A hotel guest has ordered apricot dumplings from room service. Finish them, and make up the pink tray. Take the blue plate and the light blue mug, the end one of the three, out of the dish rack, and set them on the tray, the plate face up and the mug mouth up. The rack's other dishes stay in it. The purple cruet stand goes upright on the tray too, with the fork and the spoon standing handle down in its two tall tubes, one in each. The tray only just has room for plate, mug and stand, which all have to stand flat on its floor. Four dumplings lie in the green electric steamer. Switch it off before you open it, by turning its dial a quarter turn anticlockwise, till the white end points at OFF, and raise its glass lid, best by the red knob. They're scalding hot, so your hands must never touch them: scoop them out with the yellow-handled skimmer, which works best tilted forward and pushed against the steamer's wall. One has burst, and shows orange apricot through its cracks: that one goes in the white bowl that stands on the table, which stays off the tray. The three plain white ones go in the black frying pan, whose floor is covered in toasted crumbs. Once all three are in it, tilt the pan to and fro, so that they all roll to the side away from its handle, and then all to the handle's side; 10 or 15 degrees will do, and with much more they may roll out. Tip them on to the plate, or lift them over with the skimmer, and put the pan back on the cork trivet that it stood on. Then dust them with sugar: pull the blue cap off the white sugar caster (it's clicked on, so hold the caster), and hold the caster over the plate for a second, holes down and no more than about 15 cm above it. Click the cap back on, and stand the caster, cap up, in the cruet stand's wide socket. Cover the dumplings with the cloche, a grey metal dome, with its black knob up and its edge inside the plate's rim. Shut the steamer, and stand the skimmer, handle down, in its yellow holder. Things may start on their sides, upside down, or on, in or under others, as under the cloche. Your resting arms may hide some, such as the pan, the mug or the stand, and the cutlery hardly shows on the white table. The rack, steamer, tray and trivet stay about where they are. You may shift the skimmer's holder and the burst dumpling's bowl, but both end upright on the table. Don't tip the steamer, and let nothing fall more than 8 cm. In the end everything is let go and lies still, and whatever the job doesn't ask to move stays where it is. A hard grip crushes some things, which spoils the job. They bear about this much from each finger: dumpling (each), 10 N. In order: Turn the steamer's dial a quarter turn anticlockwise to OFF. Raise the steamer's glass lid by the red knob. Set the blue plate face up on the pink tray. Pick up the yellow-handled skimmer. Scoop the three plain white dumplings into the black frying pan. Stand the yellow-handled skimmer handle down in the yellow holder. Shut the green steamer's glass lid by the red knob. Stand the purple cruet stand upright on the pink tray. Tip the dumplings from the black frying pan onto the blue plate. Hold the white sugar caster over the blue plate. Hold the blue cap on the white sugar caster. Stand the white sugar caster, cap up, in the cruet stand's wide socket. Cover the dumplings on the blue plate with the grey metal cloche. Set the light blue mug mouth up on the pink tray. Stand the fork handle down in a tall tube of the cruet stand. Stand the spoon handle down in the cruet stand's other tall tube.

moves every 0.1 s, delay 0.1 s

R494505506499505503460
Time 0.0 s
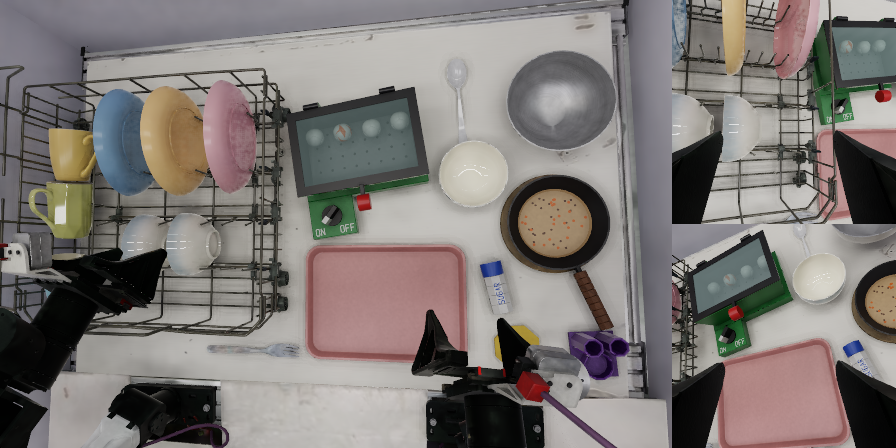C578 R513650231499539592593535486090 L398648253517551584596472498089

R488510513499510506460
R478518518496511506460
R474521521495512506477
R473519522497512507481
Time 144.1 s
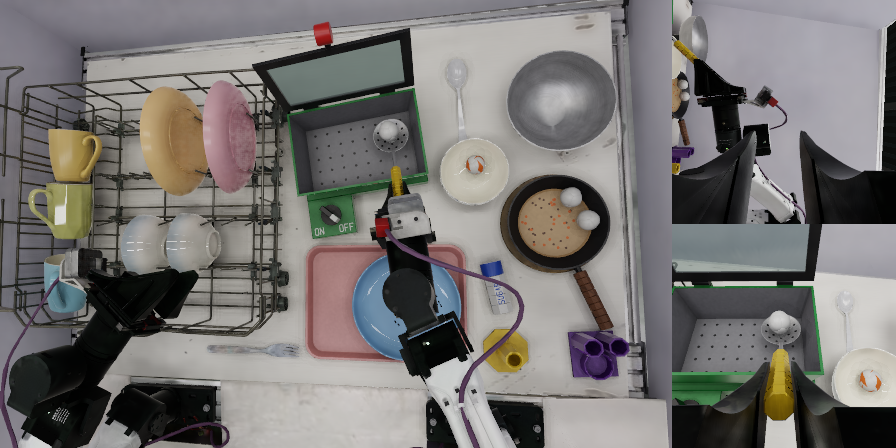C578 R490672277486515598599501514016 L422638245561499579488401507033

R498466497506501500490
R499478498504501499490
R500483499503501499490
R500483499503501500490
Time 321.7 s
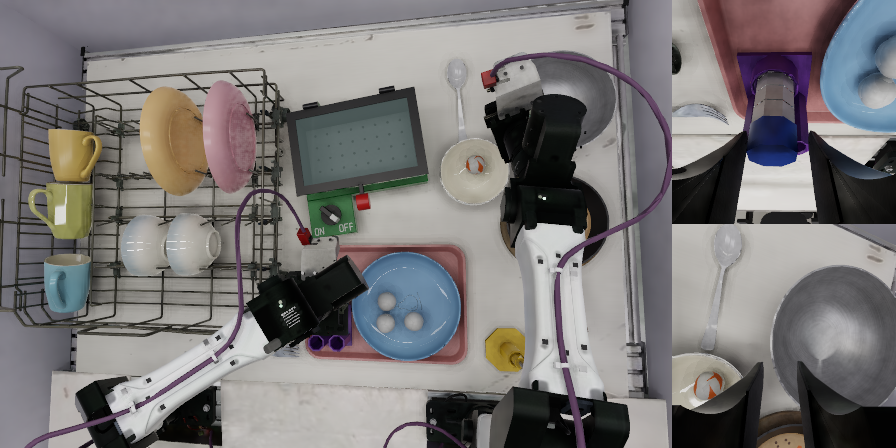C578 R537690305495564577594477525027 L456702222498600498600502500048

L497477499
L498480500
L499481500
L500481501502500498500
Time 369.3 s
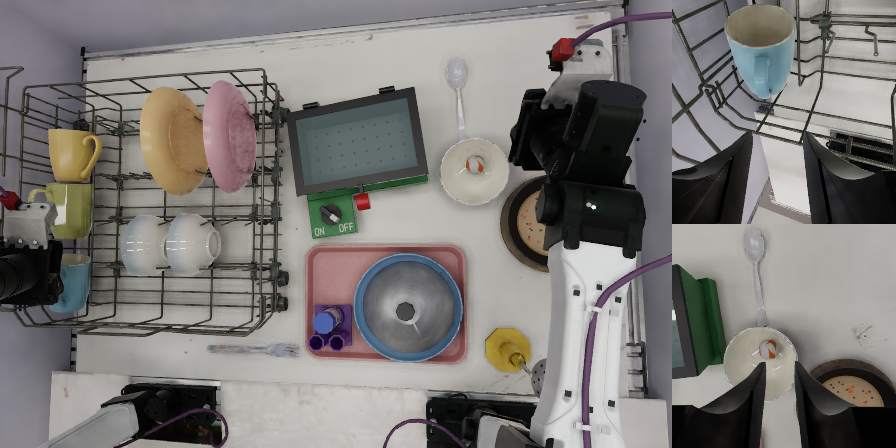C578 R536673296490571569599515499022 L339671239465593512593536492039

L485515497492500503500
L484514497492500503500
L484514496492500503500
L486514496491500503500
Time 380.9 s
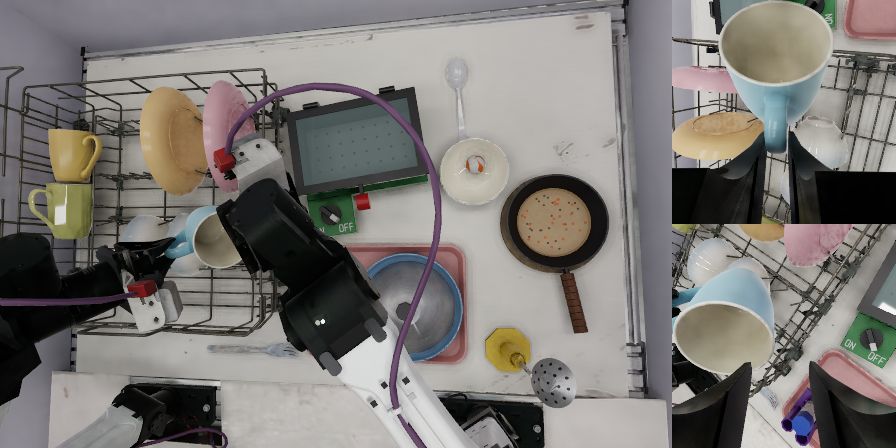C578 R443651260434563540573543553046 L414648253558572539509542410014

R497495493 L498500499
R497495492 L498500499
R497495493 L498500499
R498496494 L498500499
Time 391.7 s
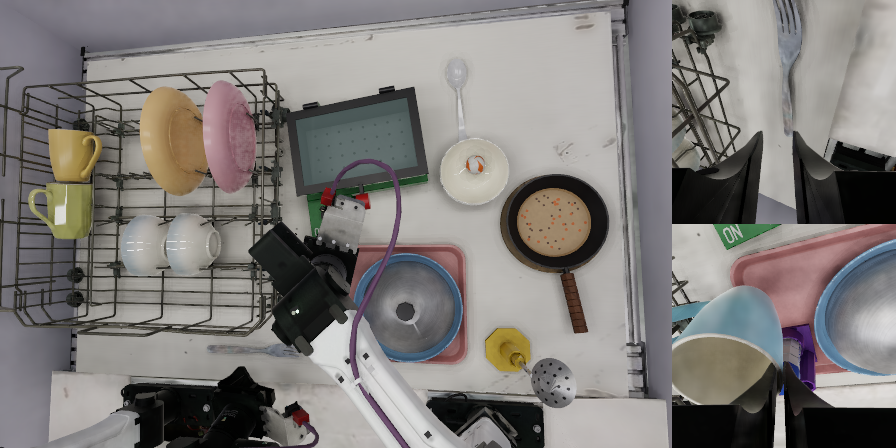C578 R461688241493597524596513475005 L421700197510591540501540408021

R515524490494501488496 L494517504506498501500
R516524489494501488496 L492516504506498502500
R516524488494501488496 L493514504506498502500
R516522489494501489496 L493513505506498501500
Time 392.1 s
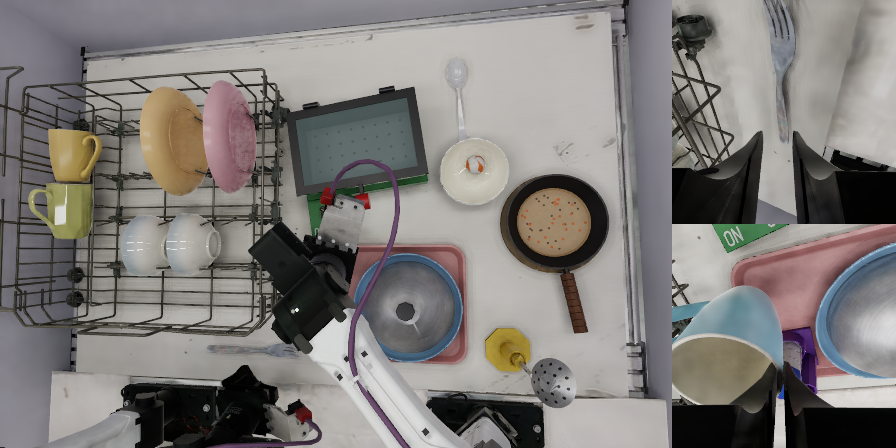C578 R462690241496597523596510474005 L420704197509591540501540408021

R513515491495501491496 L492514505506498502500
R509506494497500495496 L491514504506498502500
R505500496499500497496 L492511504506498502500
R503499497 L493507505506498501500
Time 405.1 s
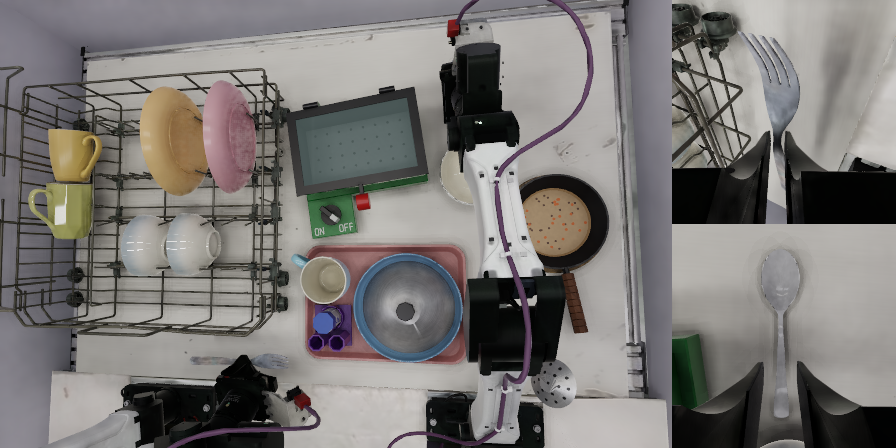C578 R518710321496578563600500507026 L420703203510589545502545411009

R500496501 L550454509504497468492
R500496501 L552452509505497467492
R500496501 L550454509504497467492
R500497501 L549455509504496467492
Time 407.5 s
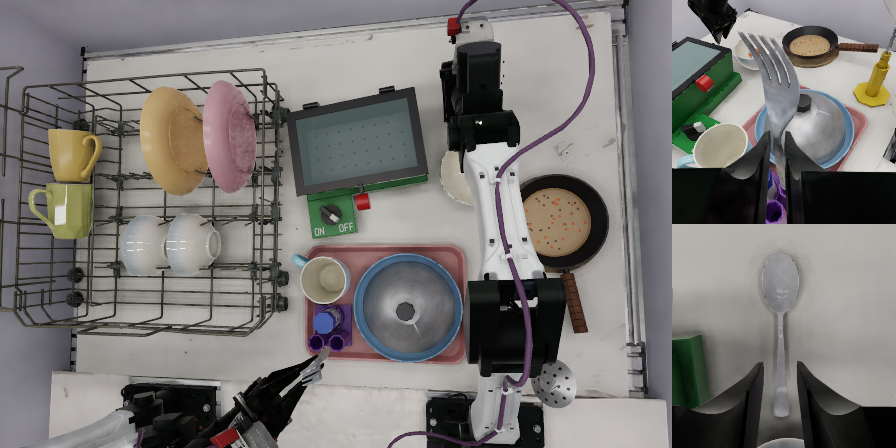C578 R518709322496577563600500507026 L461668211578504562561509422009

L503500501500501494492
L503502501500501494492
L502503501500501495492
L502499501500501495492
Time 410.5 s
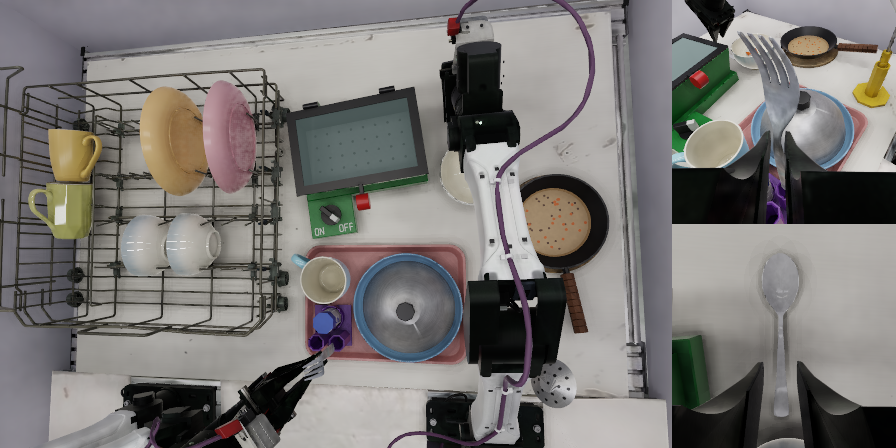C578 R518709322496577563600500507026 L461673211579503562561508421009

L501501500500500497492
L501499500500500496492
L501499500500500496492
L501501500500500496492
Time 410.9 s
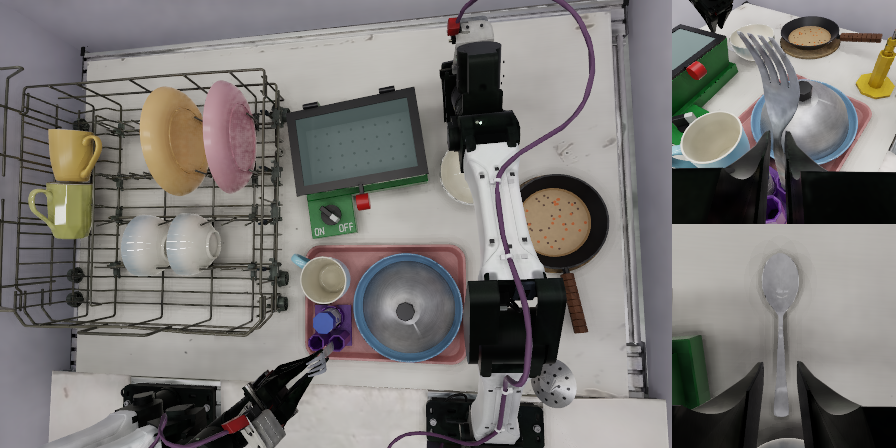C578 R518709322496577563600500507026 L461676211579503562561508421009

L501500500500500496492
L501498500501500497492
L501495500501500497492
L501494500501500497492
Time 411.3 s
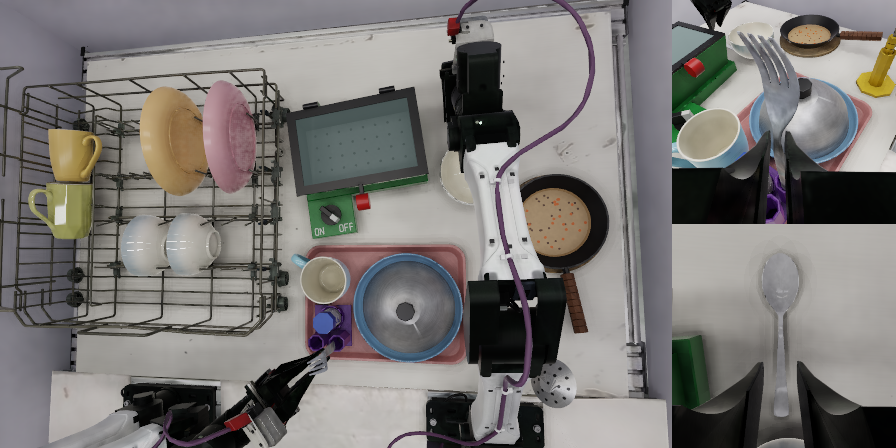C578 R518709322496577563600500507026 L461677211579503562561508421009

L501494500501500497492
L501494500501500497492
L500495500
L500496500
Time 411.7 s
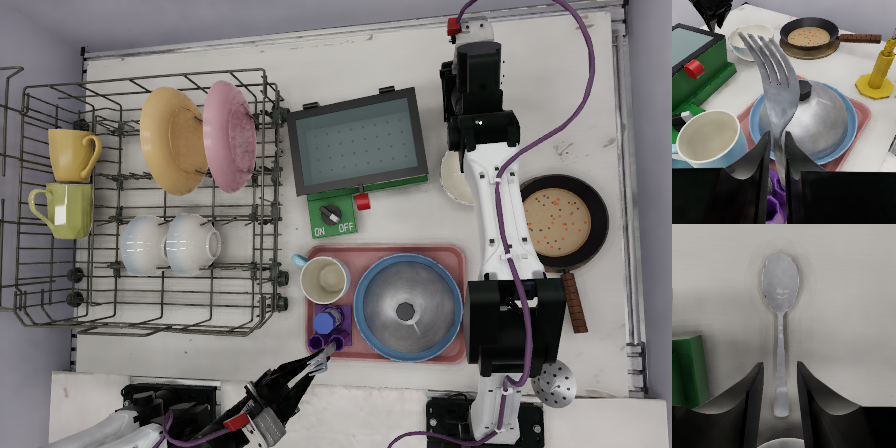C578 R518709322496577563600500507026 L461676211579502562561507421009

L500497500
hold
hold
hold
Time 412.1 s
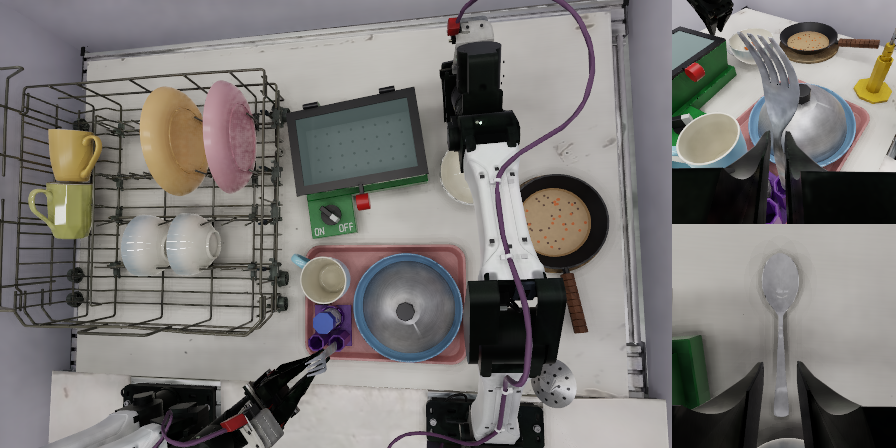C578 R518709322496577563600500507026 L461676211579501562561506421009

hold
L502506501500500502492
L504512501499500503492
L506522501499500506492
L508528502498500508492
L507525501498500507492
L507519501499500505492
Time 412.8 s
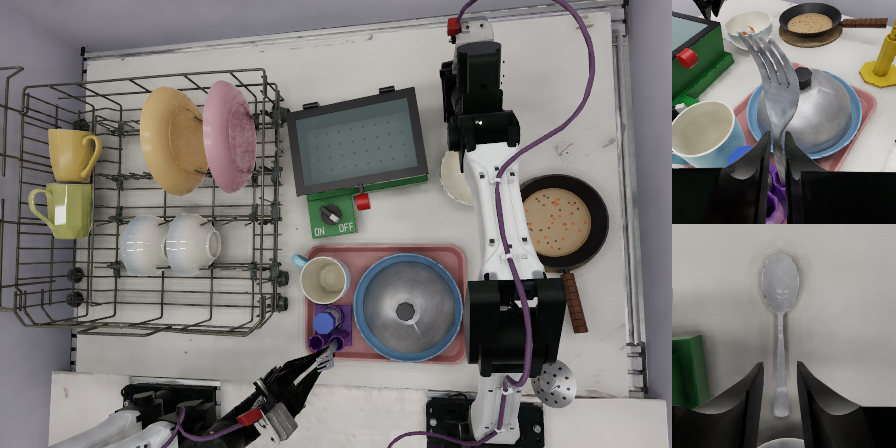C578 R518709322496577563600500507026 L462683212578507562561511421009

L506510501499500503492
L506507501
L506501501
L506499501
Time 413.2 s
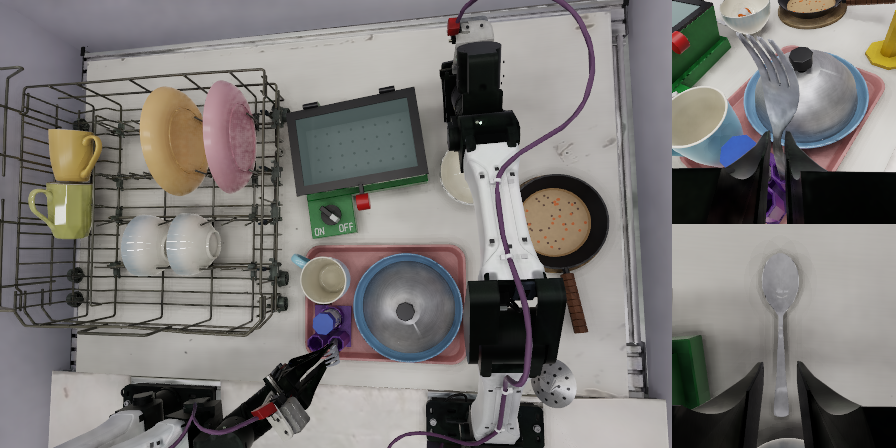C578 R518709322496577563600500507026 L463689212578512561560513421009

L505496501
L505495501
L505495501499500499538
L505495501499500499538
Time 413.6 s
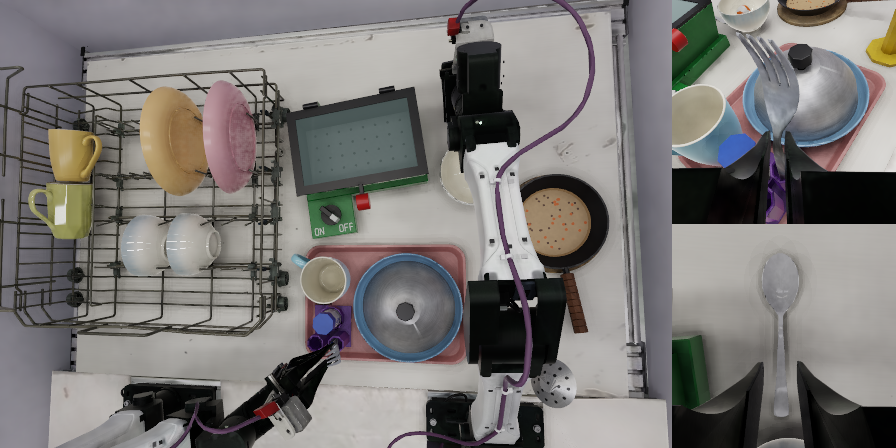C578 R518709322496577563600500507026 L463689212578512561560513421011

L505495501499500499532
L503498501
hold
L499503500
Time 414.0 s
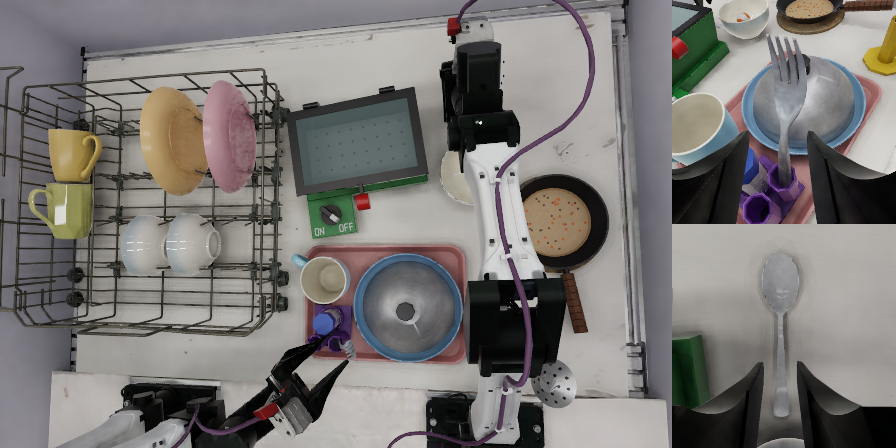C578 R518709322496577563600500507026 L464687212578511561560512421045

L499503500
L491503497500498502500
L483503494500497503500
L475501488500497502500
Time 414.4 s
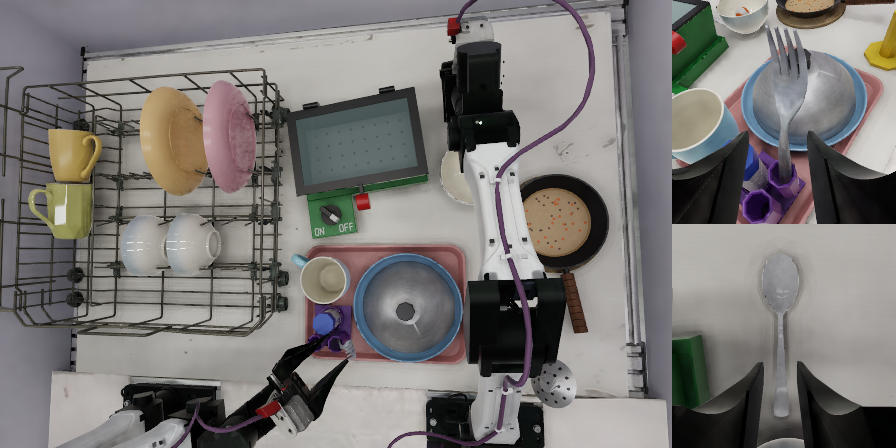C578 R518709322496577563600500507026 L463688212578512562560513421045

L470501483500497502500
L469506482500498503500
L476510490500497504500
L479511493500497504500
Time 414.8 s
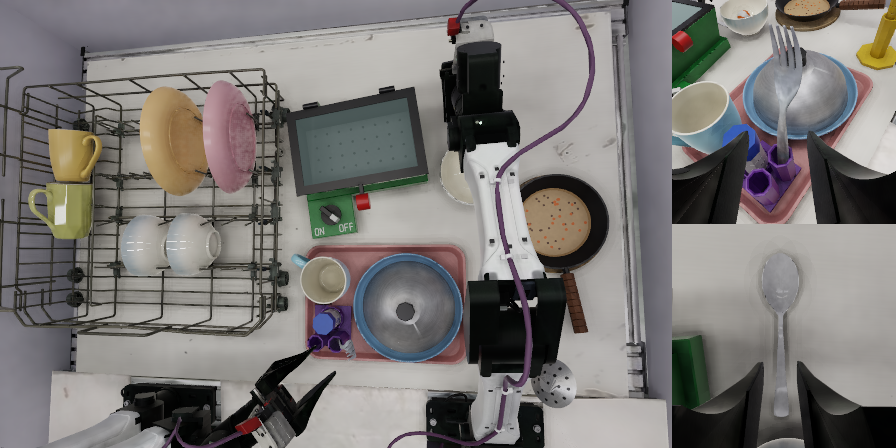C578 R518709322496577563600500507026 L458685207578510561560511421045

L481511493500498504500
L481509490501499503500
L482507491
L483508493501499502500
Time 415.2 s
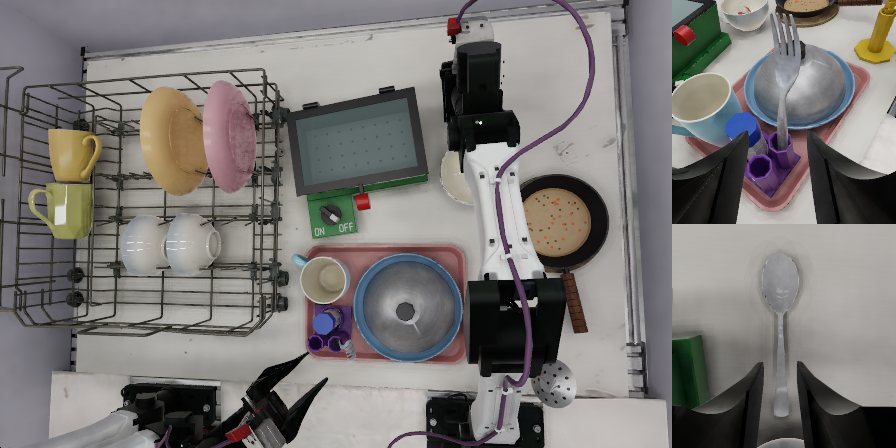C578 R518709322496577563600500507026 L455684204579510561560511421045

L484510494501499503500
L484509494
L485509494
L487510496500499503500
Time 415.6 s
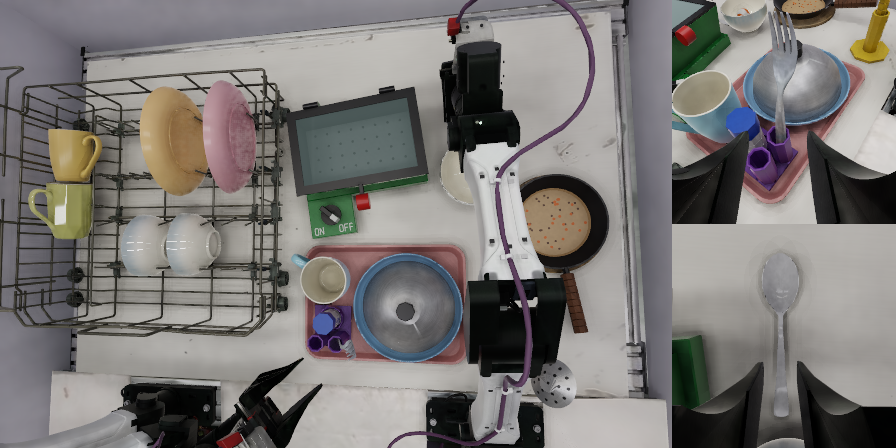C578 R518709322496577563600500507026 L453683202579509560559510420045

L488512499500498503500
L489513501500498504500
L490513501501498504500
L490512500501498504500
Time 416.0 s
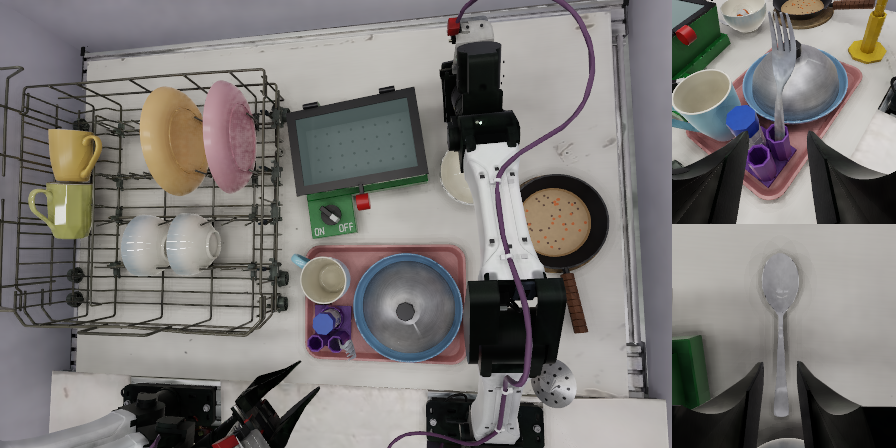C578 R518709322496577564600500507026 L452683201579510560560510420045

L490511500501498503500
L492509500
L495505501
L499500501
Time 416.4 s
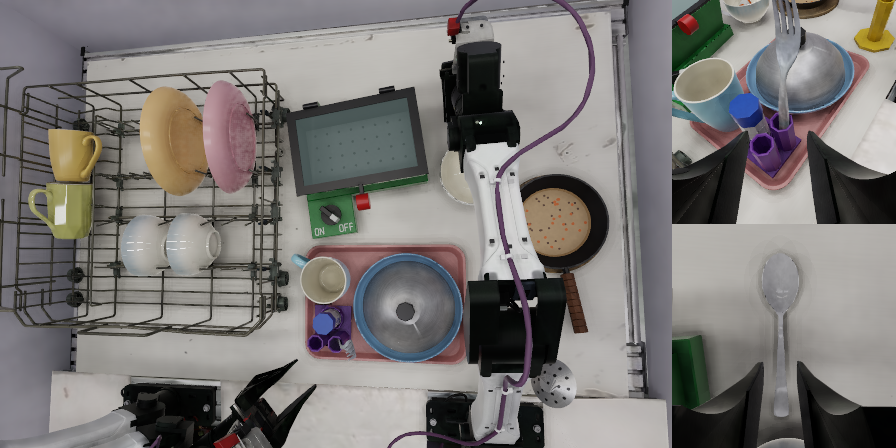C578 R518709322496577564600500507026 L450687202578512562560512421045

L500498500
L501498500
L501498499
L501498499
L501498499
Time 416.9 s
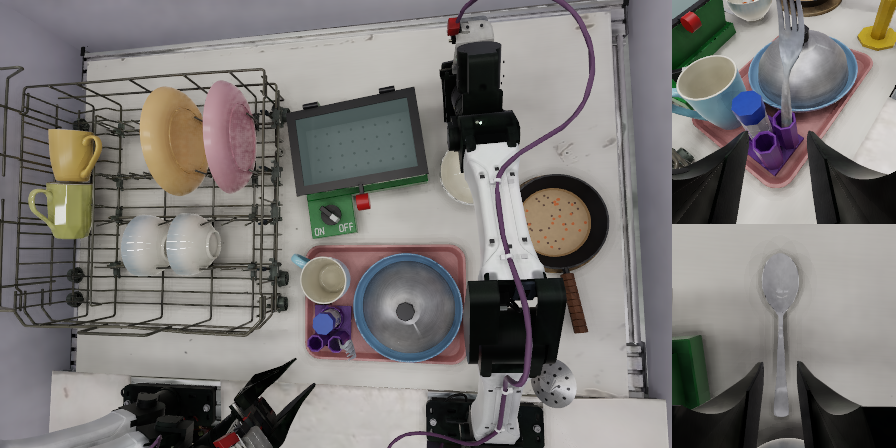C578 R518709322496577564600500507026 L450686202578512562561512422045

hold
hold
hold
hold
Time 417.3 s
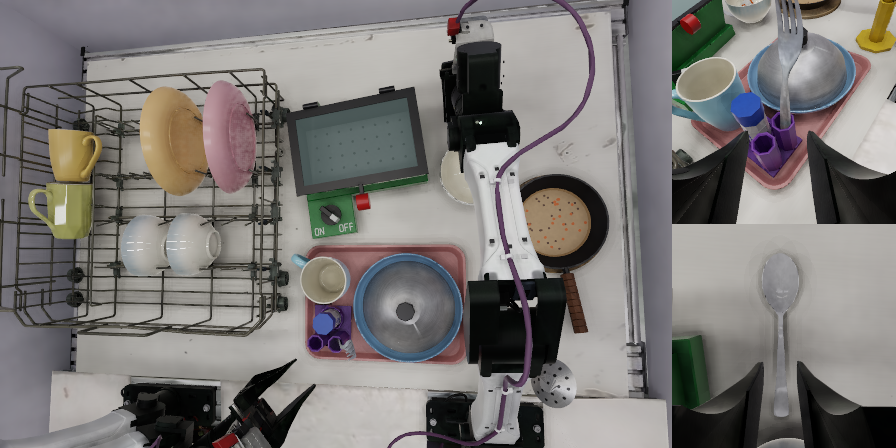C578 R518709322496577564600500507026 L450686202578511562561512421045

hold
R499508505
R499515511
R499526515
R499535516
R500534512498500500500
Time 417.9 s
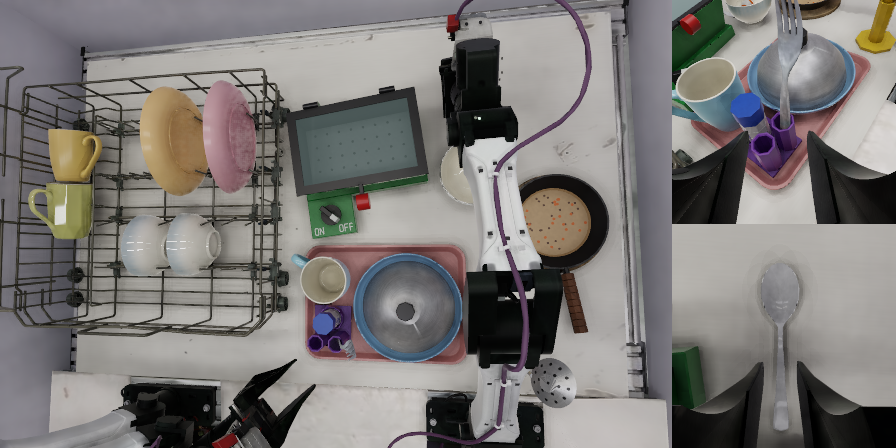C578 R518714325496577563600500507026 L450686202578511562561512421045

R499526511
R500514511
R499507509
R500504507
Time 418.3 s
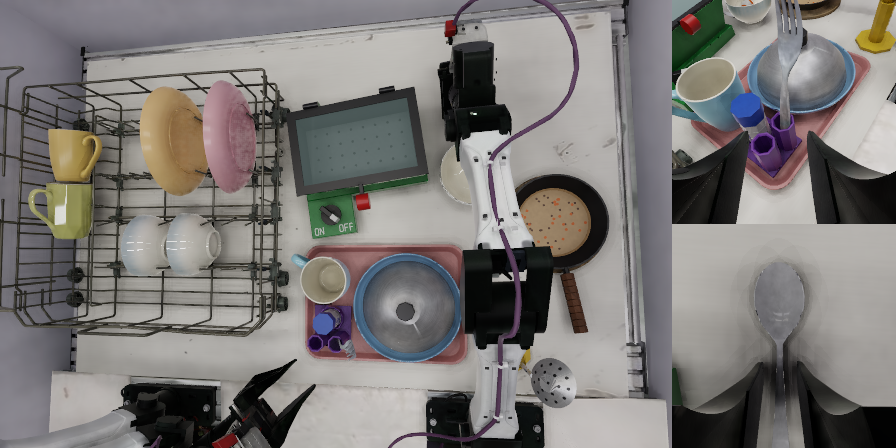C578 R518721327496579562600500507026 L450686202578511562561512421045

R500503505
R500504503
R500504502
R500503502
R500504502
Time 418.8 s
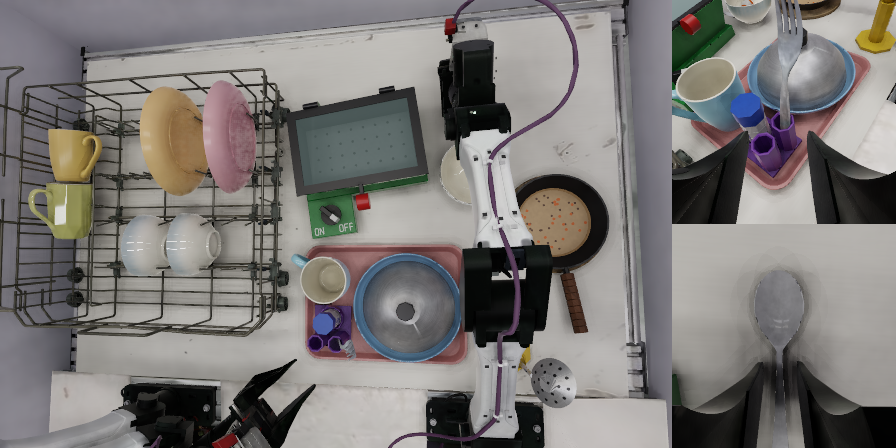C578 R518721328496578563600500507026 L450686202578511562561512421045

R500504502500500500474
R500503501500500500474
R500504499499500500484
R500503498499500500495
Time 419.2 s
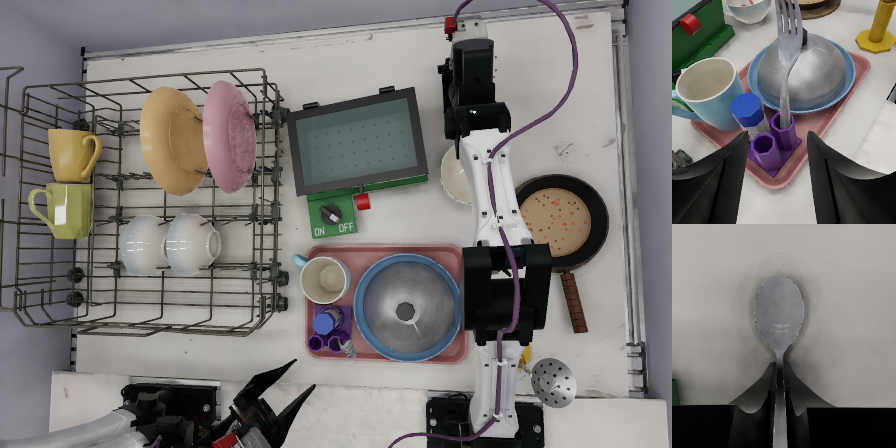C578 R518721329496577563600500507006 L450686202578511562561512421045

R500503498499500500495
R500503498499500500495
R499498494496501500495
R498493489493501500495
R494480492493501500495
R490467497495501500495
R486458504498500501495
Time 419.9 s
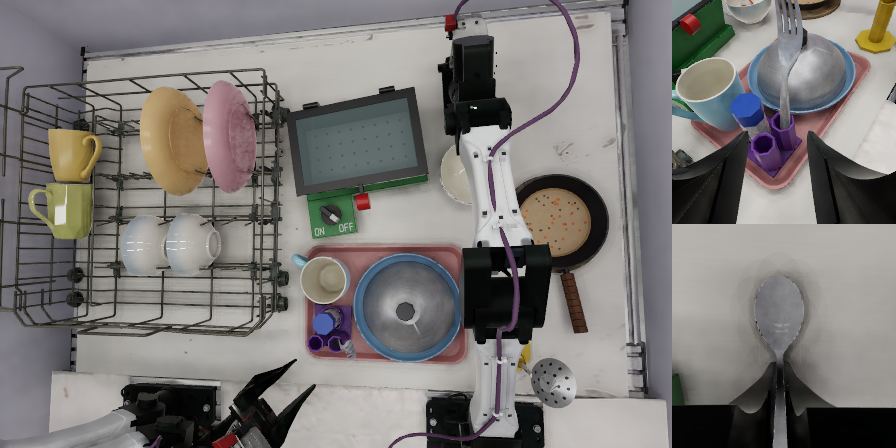C578 R518718329496580560600501506006 L450686202578511562561512421045

R482457506500500500495
R482468503500500500495
R484479500499500500495
R490491495
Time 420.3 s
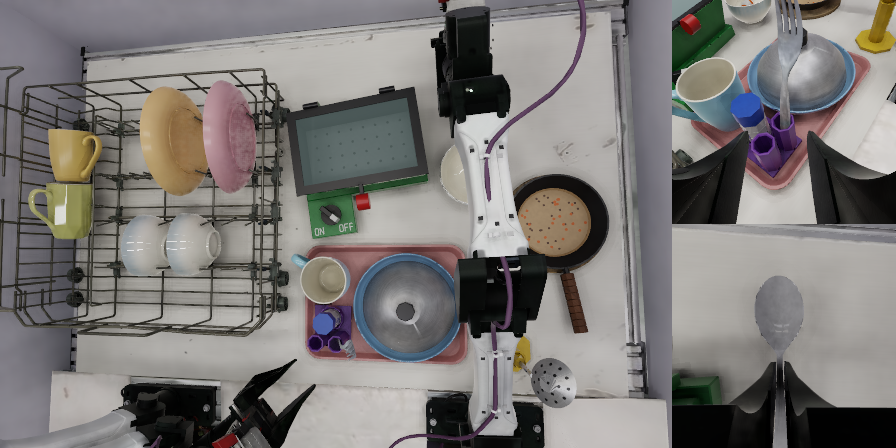C578 R514706334495576565600501507006 L450686202578511562561512421045

R495497494497500499495
R498498493
R498496495
R498495496
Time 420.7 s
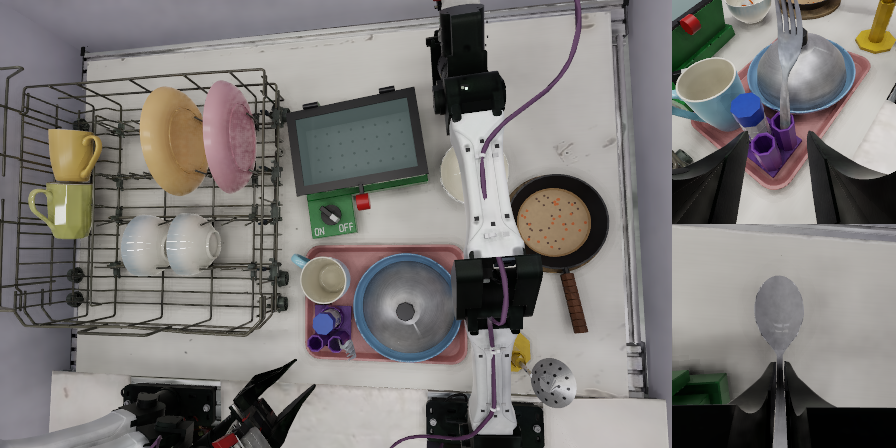C578 R513705333494577563600502507006 L450686202578511562561512421045

R498495497
R498494498
R497494499
R497494500
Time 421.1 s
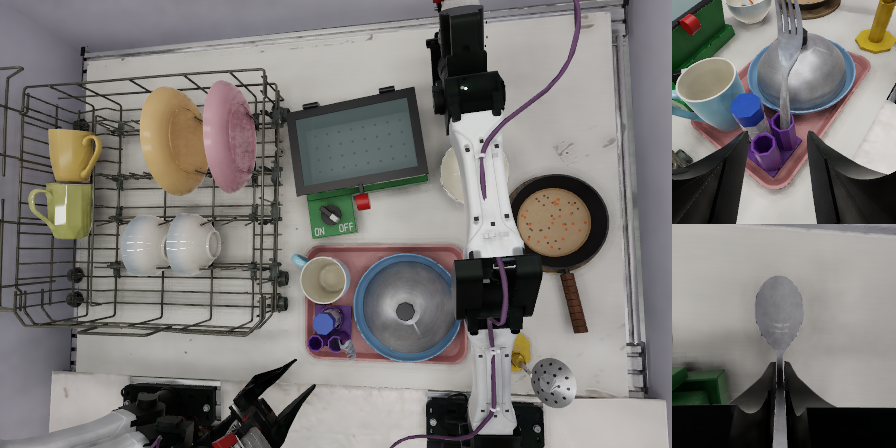C578 R513706332495579562600501507006 L450686202578511562561512421045

R498494501
R499494501
R501494501
R501496501
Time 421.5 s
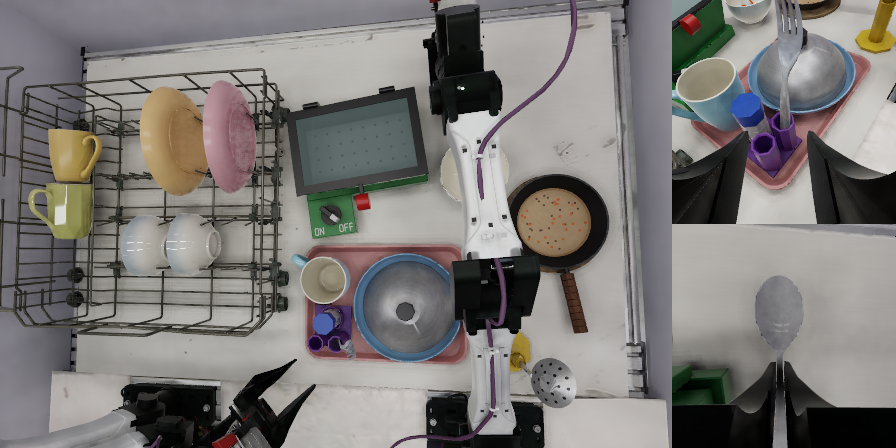C578 R512705332495578562600501507006 L450686202578511562561512421045

R501497500
R501497500
R501497500
R501497500
R501498500
R501497500
R501498500
R501498500
R501498500
R501498500
R501488492502500501495 L499497506496498498538
R501479485504499501495 L498494511493495496538
R499464472506497500495 L498482521489490490526
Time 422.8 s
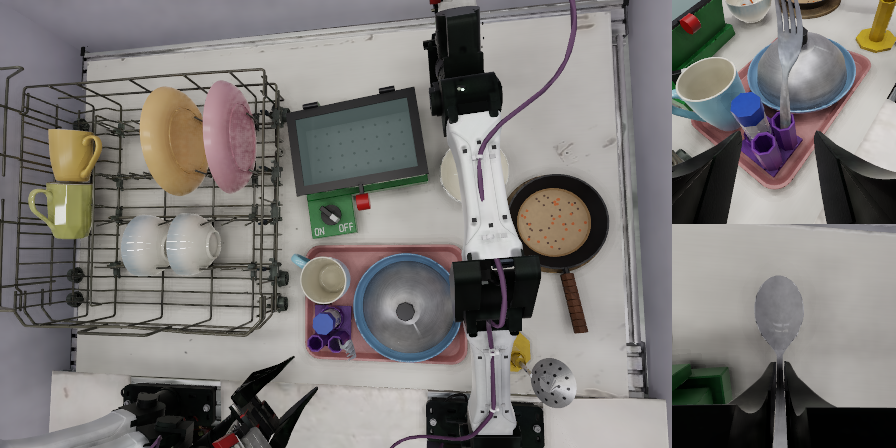C578 R513706328495580560600501507006 L449687202577512562561512422082

R496448470510495500495 L499468528487486484500
R487443480515491499495 L502456532485484479500
R477446491519487499495 L503451533485484477500
R464457504520482498495 L501454534485483478500
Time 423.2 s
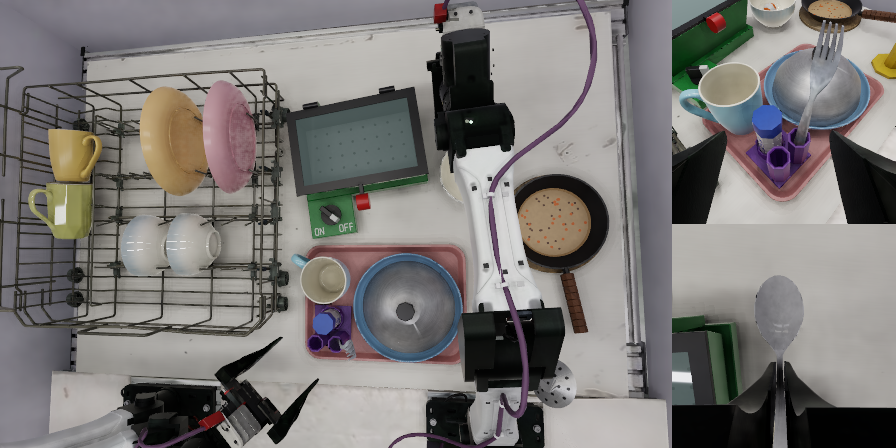C578 R513688319494573568600499509006 L449678211569510572572495431083

R455469508519478497495 L499456535485483478500
R451472512519477496495 L498457535485482479500
R452470512520476496495 L496456536485482478500
R453464512522477496495 L493455534486481478500
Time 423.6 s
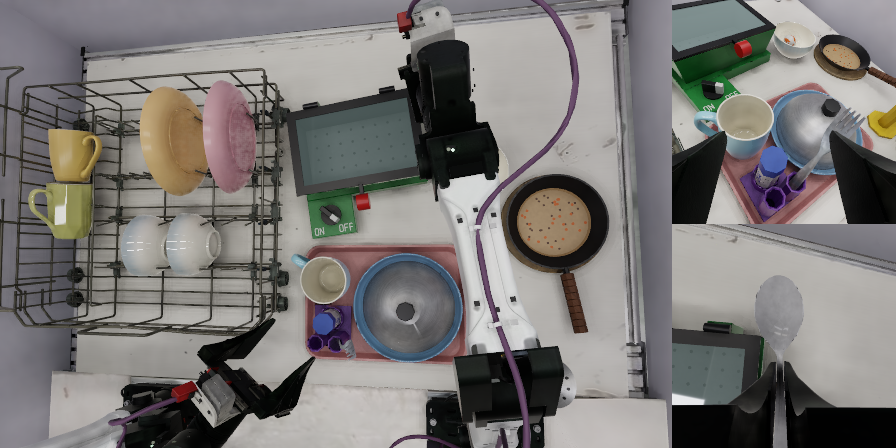C578 R500680320482561577596494527006 L449666221558508581580473446083

R454458512524476496495 L491456533487481478500
R454456511524476497495 L487458529488481478500
R452457511524476497495 L483460527488481478500
R452460510523476496495 L478461523489481478500
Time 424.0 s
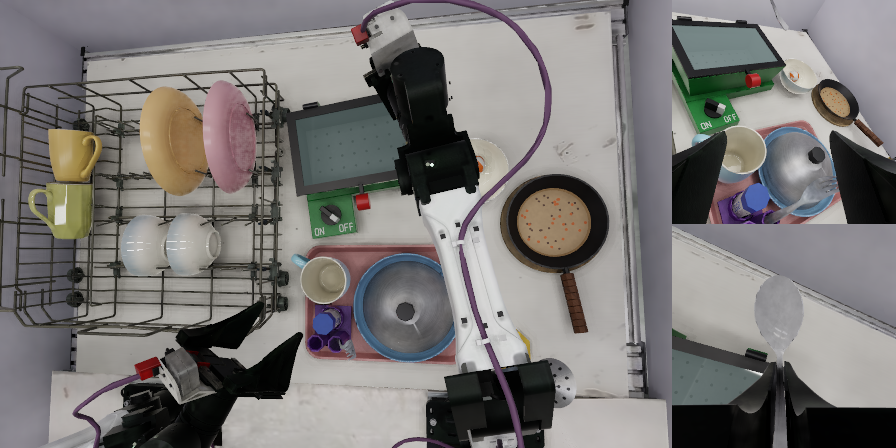C578 R488668322468545583589485543006 L447654230544507589580452464083

R451462508523476496495 L474460520490481477500
R451460508524476496495 L469459515492480476500
R451456509525476496495 L463457512493480476500
R451453509527477496495 L459455507495480475500
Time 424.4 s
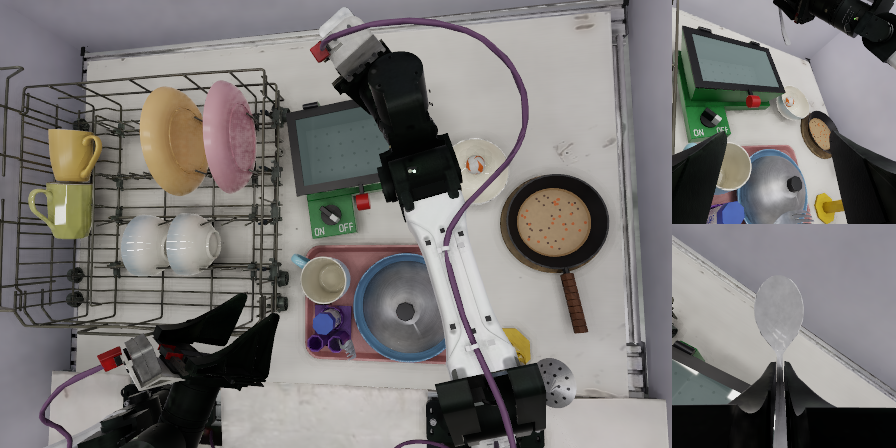C578 R478661324454534582580476555006 L442646234533507594575437479083

R451451510528477497495 L456455505496480474500
R450458508528477496495 L457456503496482474500
R450468506526478495495 L460457502497484473500
R451479502525479494495 L463461508498486473500
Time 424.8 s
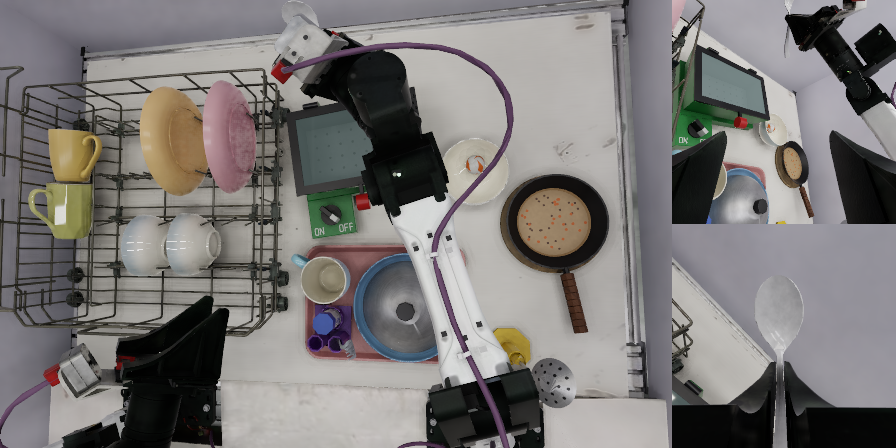C578 R465643324438512577567458561006 L431632235517505598558419494083

R451485499525479493495 L465467513498488474500
R452488495526480493495 L466474524500488475500
R453488492527481493495 L469478530501490474500
R457492490525483493495 L472488533502491479500
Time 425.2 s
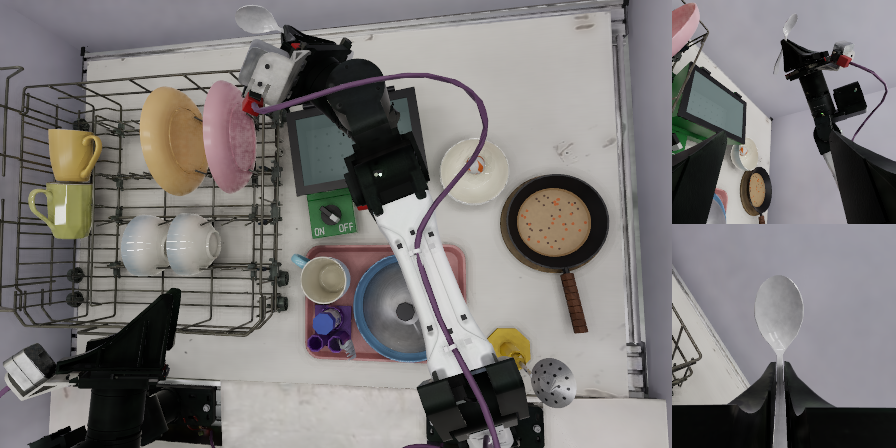C578 R455637323427502568556444561006 L422626240505503600542409501083

R460498488523485493495 L477495534502492482500
R465507489520486493495 L481502533502493486500
R467516488517488493495 L486510536502495487500
R468521487516488492495 L488511538502496487500
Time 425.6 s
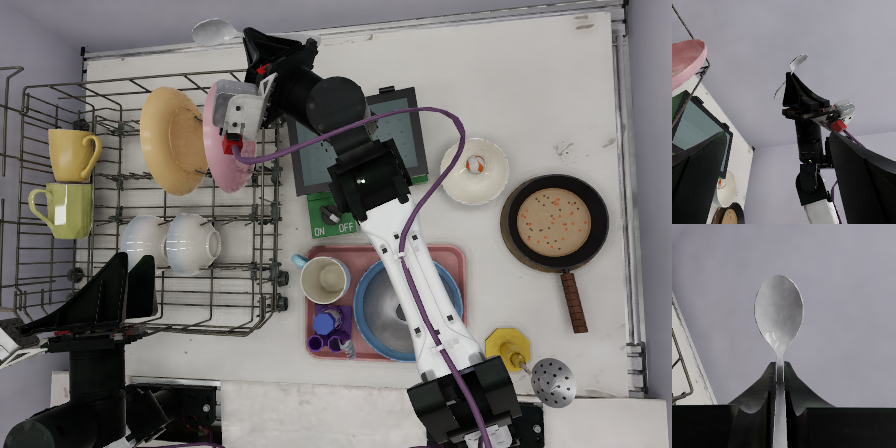C578 R444630317417490555544427552006 L411625252491502600527404504083

R467522486515489492495 L490512541503497486500
R473520490512491494495 L495504528504499488500
R474519489512491494495 L495505527503499489500
R475520489512491494495 L491501527504498488500
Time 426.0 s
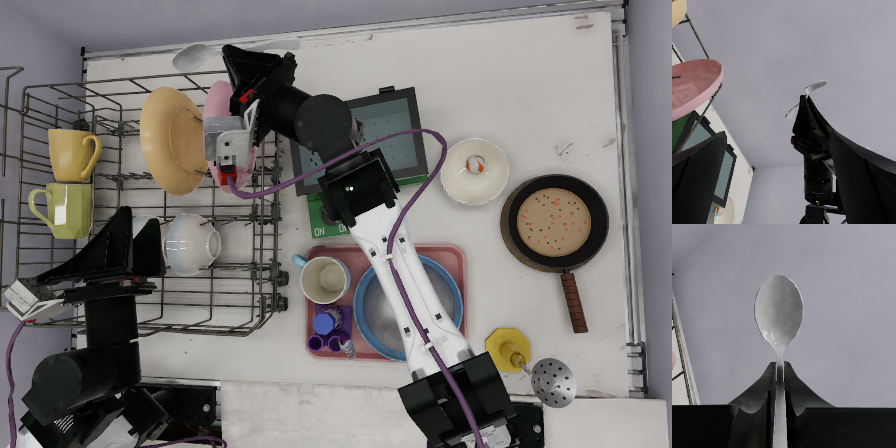C578 R438630312412487546536419546006 L408632263485505599521403508083

R473522487513491493495 L487506535504496489500
R475521489510492494495 L488507531503496491500
R469522484513490493495 L495500517503499492500
R465522480517488492495 L499492506504501493500
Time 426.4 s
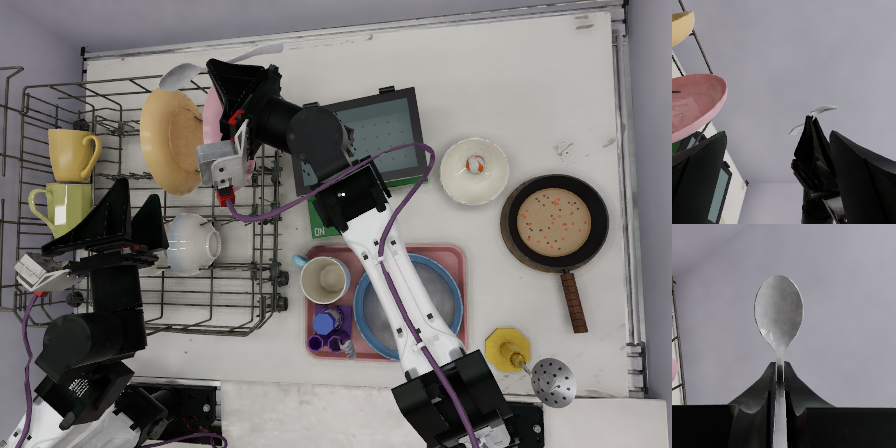C578 R432630307409486538530413539006 L404637273480506598516402510083

R460524475519486491495 L499489501505501494500
R457526473520485490495 L499490501504501495500
R466528482514489492495 L499491500504501495500
R469531486513490492495 L499493500503501496500
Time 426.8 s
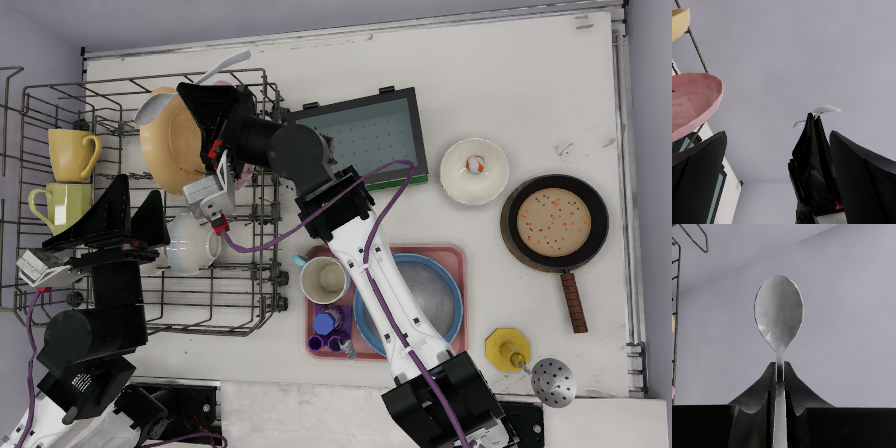C578 R423628298404484524521405524006 L405636273481505598514401508083

R472532490511491493495 L498494500502500497500
R472531490511492493495 L498496500
R475530493507493494495 L498497500
R477525494507494495495 L499497499
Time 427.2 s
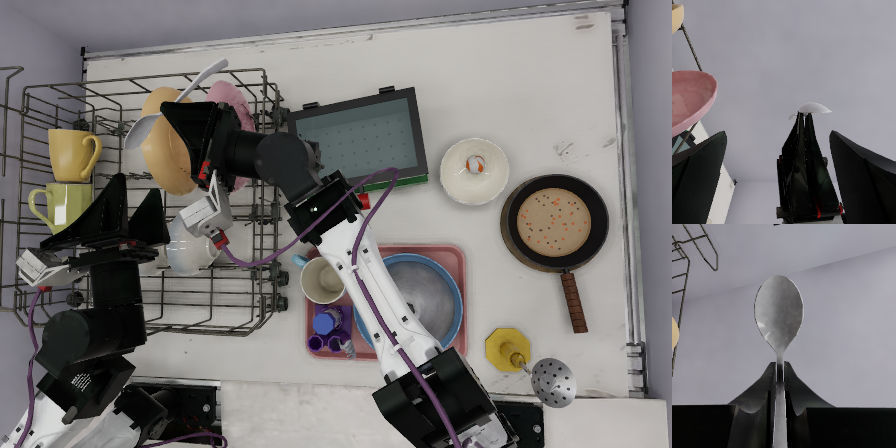C578 R417631294402486516516402514006 L405635273481504598511401506083

R479523496506494495495 L499497499
R481522497505495496495 L499497499
R480521498504495496495 L499498499
R480520497504495496495
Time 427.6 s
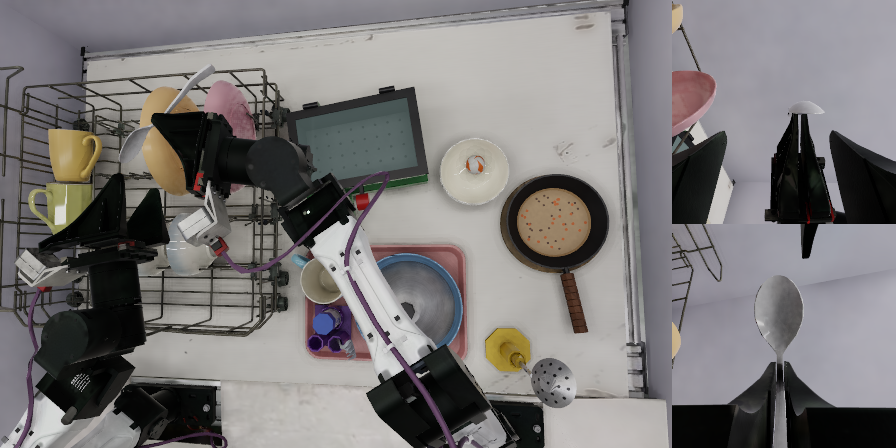C578 R415631291401487511514401509006 L405635273481504598511401506083

R481519498504495496495
R481519498503495496495
R483521499502496496495
R485522502500497496495
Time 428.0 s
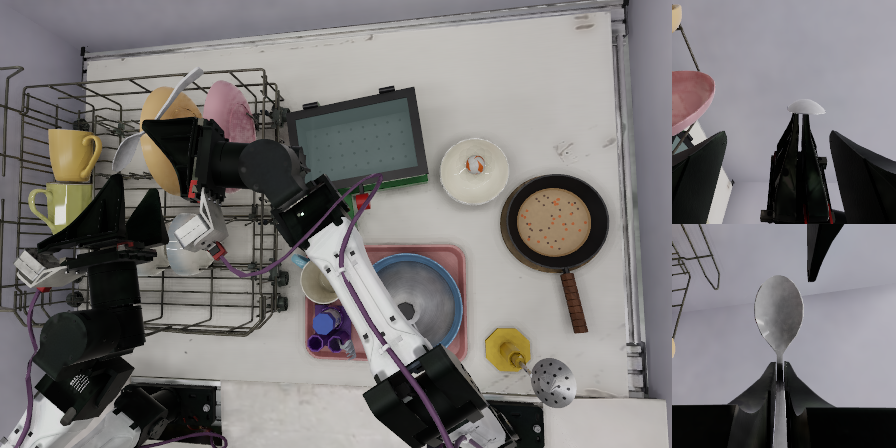C578 R413630289401487508514401504006 L405635273481504598511401506083

R486523503499497496495
R488523505498498496495
R488523505498498496495
R488523505498498497495
